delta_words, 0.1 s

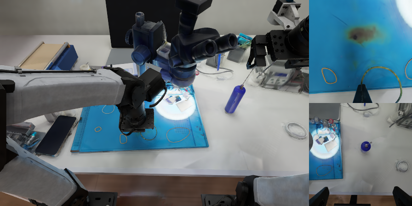R 284 253 346, 0 89 45, 100 0 -1, 95. L -56 487 309, 2 98 19, 100 -2 0, 2. Camera 552, -1 75 66, 100 1 0

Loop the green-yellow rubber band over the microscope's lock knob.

L left 35 up 34 away 26 tipaway 1 cw 2 tipright 6 close 2
